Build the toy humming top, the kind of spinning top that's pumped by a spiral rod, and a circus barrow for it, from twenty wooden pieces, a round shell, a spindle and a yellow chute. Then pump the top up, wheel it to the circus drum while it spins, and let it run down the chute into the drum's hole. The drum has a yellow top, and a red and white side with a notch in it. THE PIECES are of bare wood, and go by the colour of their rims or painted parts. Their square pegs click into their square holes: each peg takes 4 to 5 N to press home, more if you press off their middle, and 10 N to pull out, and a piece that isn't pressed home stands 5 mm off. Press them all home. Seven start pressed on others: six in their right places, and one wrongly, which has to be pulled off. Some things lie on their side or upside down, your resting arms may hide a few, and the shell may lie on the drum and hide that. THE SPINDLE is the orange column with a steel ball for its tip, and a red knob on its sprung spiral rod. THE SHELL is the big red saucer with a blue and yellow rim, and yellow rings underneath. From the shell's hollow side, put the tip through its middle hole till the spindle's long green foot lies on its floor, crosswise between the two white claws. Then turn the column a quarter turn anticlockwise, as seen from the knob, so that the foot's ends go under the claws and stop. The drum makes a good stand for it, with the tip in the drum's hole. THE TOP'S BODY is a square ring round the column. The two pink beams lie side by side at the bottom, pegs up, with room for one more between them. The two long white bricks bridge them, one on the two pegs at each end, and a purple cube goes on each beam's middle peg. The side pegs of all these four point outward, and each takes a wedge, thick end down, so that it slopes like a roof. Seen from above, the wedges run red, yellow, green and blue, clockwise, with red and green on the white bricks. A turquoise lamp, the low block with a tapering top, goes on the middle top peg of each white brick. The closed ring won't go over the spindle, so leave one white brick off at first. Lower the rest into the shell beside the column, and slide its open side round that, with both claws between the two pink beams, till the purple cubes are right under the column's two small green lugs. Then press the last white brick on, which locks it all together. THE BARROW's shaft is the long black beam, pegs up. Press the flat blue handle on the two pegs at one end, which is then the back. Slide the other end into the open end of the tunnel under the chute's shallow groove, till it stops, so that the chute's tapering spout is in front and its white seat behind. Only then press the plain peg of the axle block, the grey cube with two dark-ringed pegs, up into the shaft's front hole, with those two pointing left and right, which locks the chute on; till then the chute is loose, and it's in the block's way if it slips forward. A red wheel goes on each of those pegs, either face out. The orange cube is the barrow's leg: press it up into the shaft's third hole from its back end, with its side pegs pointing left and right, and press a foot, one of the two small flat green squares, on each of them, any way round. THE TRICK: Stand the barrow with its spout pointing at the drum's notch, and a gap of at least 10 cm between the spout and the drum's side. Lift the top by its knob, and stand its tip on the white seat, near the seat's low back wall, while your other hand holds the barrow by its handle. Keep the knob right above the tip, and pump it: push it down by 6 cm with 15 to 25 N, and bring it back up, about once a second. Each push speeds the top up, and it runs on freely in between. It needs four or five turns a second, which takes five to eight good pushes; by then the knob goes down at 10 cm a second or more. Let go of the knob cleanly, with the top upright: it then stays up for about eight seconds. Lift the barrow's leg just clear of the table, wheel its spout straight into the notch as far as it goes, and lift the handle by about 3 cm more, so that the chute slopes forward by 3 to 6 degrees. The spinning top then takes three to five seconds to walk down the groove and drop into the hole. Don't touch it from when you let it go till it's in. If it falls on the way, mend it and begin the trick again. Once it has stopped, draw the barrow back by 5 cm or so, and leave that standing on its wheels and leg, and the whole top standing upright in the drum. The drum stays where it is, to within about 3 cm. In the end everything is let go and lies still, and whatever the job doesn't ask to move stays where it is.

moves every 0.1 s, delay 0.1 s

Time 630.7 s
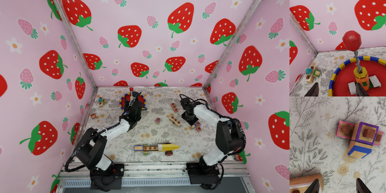C551 R584709358530594514560493420050 L471669382468522592591535523051

R483487505504502484500 L485515490485507508500
R475487508505500482500 L480517488484507508500
R480489507505500485500 L483512490487505506500
R483489505507501485500 L485513489487506506500
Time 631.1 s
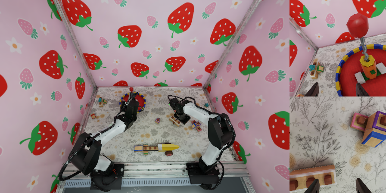C551 R572708360539590518562488423050 L466672379471532590589543514051

R482488504508500485500 L485516488485506506500
R474488505510499483500 L482517486484506506500
R479489504508498486500 L484514488487505504500
R481490502509498486500 L486516487486506504500
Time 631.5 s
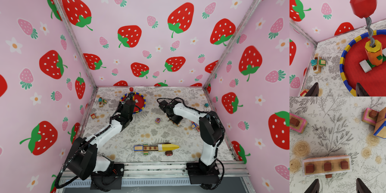C551 R563708361546585524564486424050 L462676377473540587588547505051

R481489501511498486500 L486518486485506503500
R474489502513496486500 L483520483483506503500
R479490502511497488500 L487516486487505503500
R480490500512497489500 L489516485487506502500
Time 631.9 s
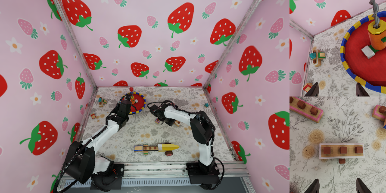C551 R550709360551579535569487428050 L457681373476553581587550494051

R479490500513496489500 L489517484486506501500
R472491499515494488500 L485519482484506501500
R478491499513495489500 L488515485487505501500
R478492499514494490500 L490515484486505500500
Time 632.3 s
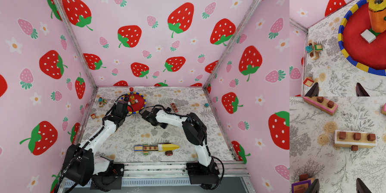C551 R539711358553572545573489432050 L453686369478563575586549484051

R478493499515494491500 L491515483485506499500
R472495498517492491500 L489515482484506499500
R479494499514494492500 L492508487489505499500
R479499500515493492500 L494507487488505497500
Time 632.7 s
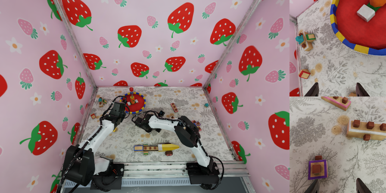C551 R529714355551565556578492438050 L450692364481574565585545473051

R479503503517492494500 L493508486486506495500
R480505505517492494500 L492507487487505495500
R488507509514493495500 L492511484484506493500
R497507514512495496500 L494515480480507492500
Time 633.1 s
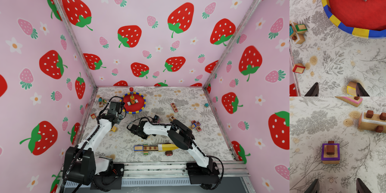C551 R523718354549558565582495442050 L447695360486581556586539466051

R504500515510498497500 L493517476478508489500
R507497513508499496500 L495517473477508487500
R507493510506499495500 L499516470477508483500
R508492508505499494500 L502514469478507481500
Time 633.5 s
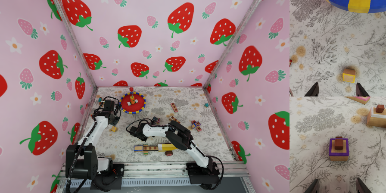C551 R521721355546556569583500444050 L443700354496592539587523457051

R509492507504500493500 L502517475484506485500
R509492507504500493500 L502520481489505489500
R509493506504500494500 L502521486493505492500
R506494504503500495500 L501523487494504494500
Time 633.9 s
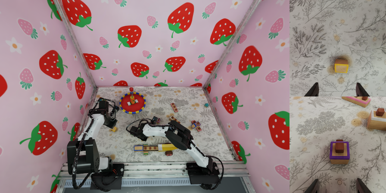C551 R522720357547552571583499444050 L441706348509596525588505452051

R503496502502500497500 L500520491496503496500
R502498500 L500515495499502497500
L499513497499501497500
L498512496
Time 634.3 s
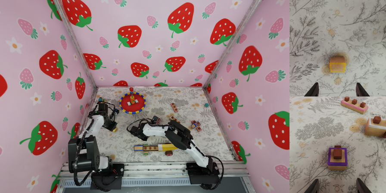C551 R523719357549549572583497445050 L441710346511597523587502451051

L498512496
L498513495
L499513495
L499510496
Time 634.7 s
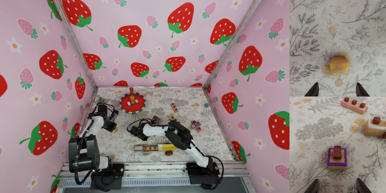C551 R524719357549549572583497445050 L440713346511597523587502451051

L500507497
L501505497
L501504496
L502505495498501498500
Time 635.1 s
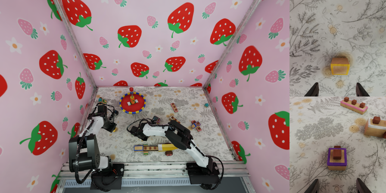C551 R524719357549549572583498445050 L440714346511597523587502451051

L501504496
L501503497
hold
hold
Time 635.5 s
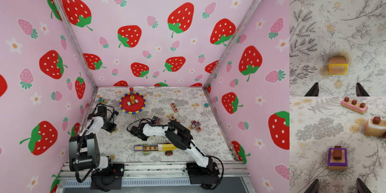C551 R523719357549549572583498445050 L440715345513597522587500450051

hold
hold
R503505506 L502508502
R507508511500502501500 L504513505
R508509512 L504515505
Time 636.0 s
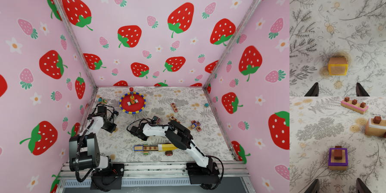C551 R523719358549550572583500444050 L440716345513597521587499450051

R511511512 L503513507
R510512510 L503510509
R509512507498499497500 L504510509503500500500
R508511507499499498500 L504510508
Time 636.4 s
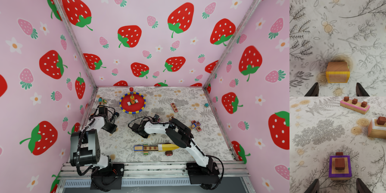C551 R525721362550550571582501442050 L440721346513597520586499450051

R507509506 L504507507
R508509505 L504506507
R508508506 L504506507
R508508506499499497500 L504508506
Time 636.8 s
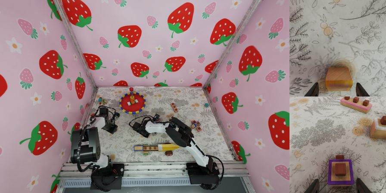C551 R527723364549551571582501442050 L440723347513597521586499449051

R507506504 L504506505
R505505502 L503502504
R505504500499499497500 L503500504
R505504499499499497500 L503499503
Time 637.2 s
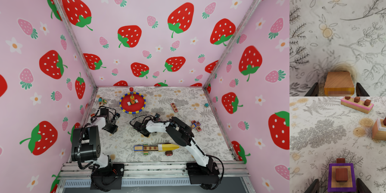C551 R527723365549551571582501442050 L440725347513597521586499449051

R505504499 L503499503
R505504499 L503499503
R504503500 L503500502
R503502501 L502500502
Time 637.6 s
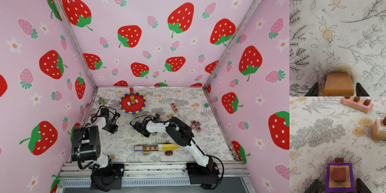C551 R528724365549551571582499443050 L441725348513597522586499449051

R502501501
hold
hold
hold
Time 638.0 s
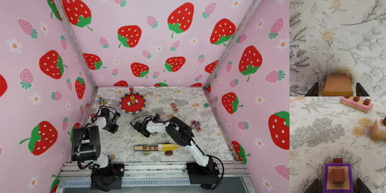C551 R528725365550551571582498443050 L441725348513597522587499450051

hold
R500499500501500500460 L499500499500500500460
R500499500500500500460 L499500499500500500460
R500499500500500500468 L499500499500500500469
R500499500500500500470 L499500500500500500470
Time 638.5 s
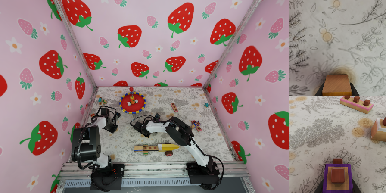C551 R528724365550550571582498443030 L441725348513597522587499450031

R500499500500500500470 L499500500500500500470
R500499500500500500470 L499500500500500500470
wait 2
R501491500499499500490 L500493500
R501482500497498500490 L500486500
R504474499491494501490 L501473503
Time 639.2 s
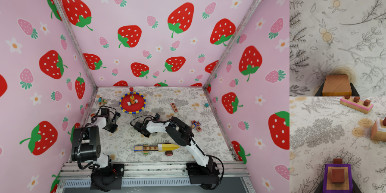C551 R529724365550550571583497444030 L441725348514597522587499450031

R505467499486490503490 L502460507
R503464499485488506490 L505449513501498497490
R496467501486486508490 L510446511500497495490
R493475499486485508490 L515448506498495492490
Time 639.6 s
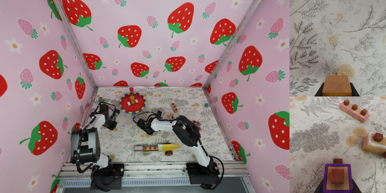C551 R533717365546556569586490450030 L441715351514596523587499451031

R491486498489488506490 L513464499497496493490
R491486498490487507490 L518465498496495491490
R490483498491485508490 L523463498495493489490
R492478497491483508490 L528455503495492486490
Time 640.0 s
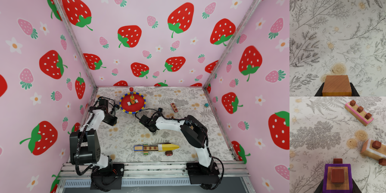C551 R534714364538565566592483463030 L446704353520596521589491455031

R490471499493481510490 L532454505494490484490
R488469499494478510490 L535459502491489482490
R487474499495480509490 L532471498490491483490
R485473498496478509490 L535473497488490482490
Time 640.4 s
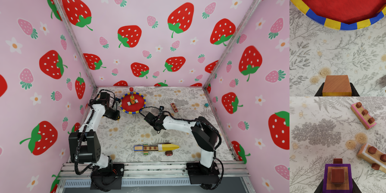C551 R536708363528570566596483478030 L453693357530593521590480461031

R484471498497475509490 L538472498487488480490
R485467496498472509490 L543468500485488479490
R484462497501470510490 L545467501484487478490
R481460497504469510490 L544469500482487478490
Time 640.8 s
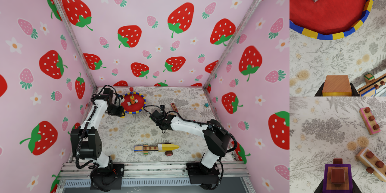C551 R537701361512574566599484501030 L466685358545588515588459475031

R480461496506468509490 L544471498481487478490
R479461496508468508490 L544473497479488479490
R479460496510468508490 L544473497479488480490
R479458496512468508490 L543472497478489480490
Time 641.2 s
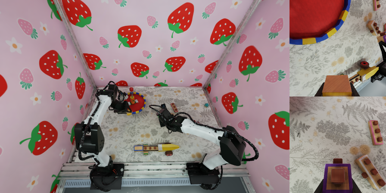C551 R537695358494573568595483526030 L478679360559580506580441493031

R479456495514468508490 L542472496477490481490
R479455494516469508490 L541471495476490482490
R479453493518469508490 L542471494475491482490
R479453493520470507490 L541471492474492483490
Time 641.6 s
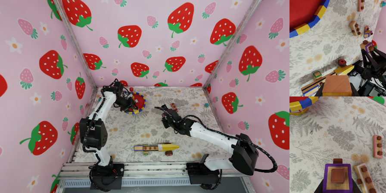C551 R538689355477568570585479548030 L490674360571571498570430513031

R480451493522471507490 L540471492473492483490
R480450492523472507490 L540471491472493484490
R481449491524472506490 L540471489472493485490
R481448490526473506490 L540471488471494486490
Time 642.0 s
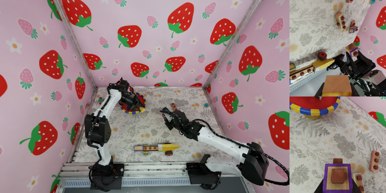C551 R538683352463559572572469563030 L501669359580559488559427534031

R482448490526474506490 L539471487472495487490
R482454492522480507490 L528475491479497490490
R482455493521482507490 L525478492481497491490
R483457493520483507490 L523479492483498492490
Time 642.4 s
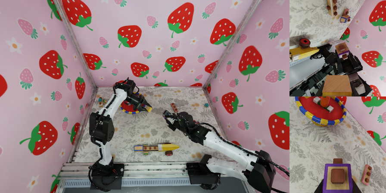C551 R537677350453550573560457568030 L511664357585549480552432551031

R484457492520483508490 L524480491484499492490
R485458493518485509490 L521482493487500493490
R485457493518486509490 L517484495491499494490
R485457492518486509490 L514485496493499494490
